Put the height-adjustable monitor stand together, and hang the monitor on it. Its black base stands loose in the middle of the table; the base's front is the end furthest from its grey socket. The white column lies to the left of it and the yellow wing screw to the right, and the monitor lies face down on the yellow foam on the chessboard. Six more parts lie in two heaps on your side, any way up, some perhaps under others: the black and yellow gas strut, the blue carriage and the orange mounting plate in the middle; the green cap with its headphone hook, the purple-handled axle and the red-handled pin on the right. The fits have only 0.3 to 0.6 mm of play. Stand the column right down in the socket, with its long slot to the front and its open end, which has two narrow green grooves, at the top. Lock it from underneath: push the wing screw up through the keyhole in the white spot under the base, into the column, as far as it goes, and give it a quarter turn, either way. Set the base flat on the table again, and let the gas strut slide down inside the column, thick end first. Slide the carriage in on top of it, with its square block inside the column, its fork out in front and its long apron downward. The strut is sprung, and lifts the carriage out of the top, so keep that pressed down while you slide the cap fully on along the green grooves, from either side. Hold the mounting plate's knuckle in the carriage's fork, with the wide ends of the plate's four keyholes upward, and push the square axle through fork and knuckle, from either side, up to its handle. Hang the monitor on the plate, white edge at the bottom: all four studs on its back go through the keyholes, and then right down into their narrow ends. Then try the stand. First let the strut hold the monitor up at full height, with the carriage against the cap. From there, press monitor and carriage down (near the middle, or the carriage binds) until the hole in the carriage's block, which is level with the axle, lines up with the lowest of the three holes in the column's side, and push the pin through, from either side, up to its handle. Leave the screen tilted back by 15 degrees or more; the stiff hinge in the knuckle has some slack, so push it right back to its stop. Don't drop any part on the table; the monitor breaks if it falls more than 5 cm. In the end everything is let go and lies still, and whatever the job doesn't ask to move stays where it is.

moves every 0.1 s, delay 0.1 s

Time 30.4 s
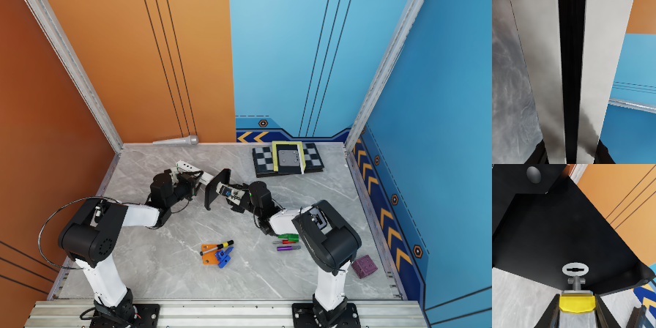C550 R480692377429528564545448572031 L455692395558522579511402519034

hold
hold
hold
R498501501
R496501503
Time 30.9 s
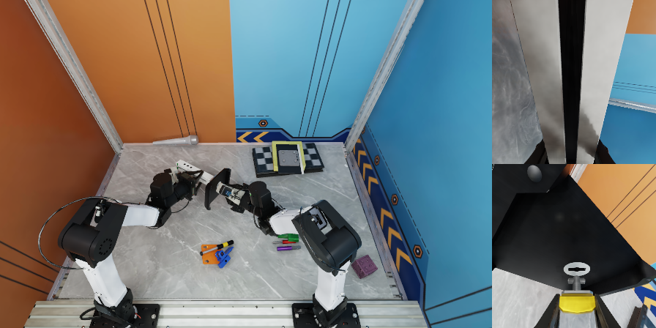C550 R480692377429528564546449573031 L455691395558521579511402518034

R495500505
R496500506
R497504504
R498507502
R497508499 L502502499
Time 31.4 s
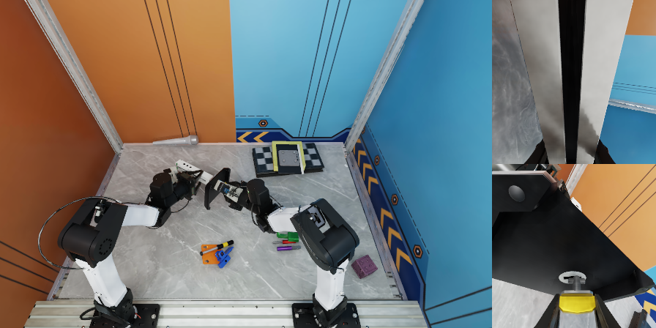C550 R478691379428527564546449573031 L455691395557521579511402518034

R496507496 L503502499
R496501498 L502502499
R498497501 L502501499
R499497502 L501501499
R498498503500499501490 L501501499
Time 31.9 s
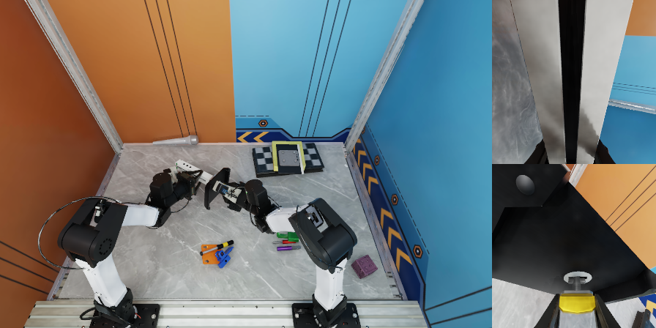C550 R477692379429528564546449573031 L455691395557521579511402518034

R497500503500498502490
R495501504500498502490
R494501505500498503490
R495501505
R495501505
